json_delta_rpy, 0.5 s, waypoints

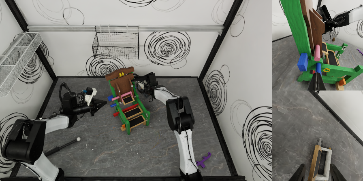R 581 -126 59, 65 23 -73, 62 -71 33, 42. L 385 116 174, 43 -89 -17, -86 -46 24, 3. Camera -125 -53 897, 64 -1 -77, -1 -100 1

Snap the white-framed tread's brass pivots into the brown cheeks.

{"right": {"position": {"x": 21.7, "y": 9.4, "z": -27.9}, "rotation": {"roll": -0.3, "pitch": 0.5, "yaw": -0.1}, "grip": 0.44}, "left": {"position": {"x": 0.1, "y": 0.0, "z": 0.0}, "rotation": {"roll": 0.0, "pitch": -0.1, "yaw": 0.0}, "grip": 0.04}}
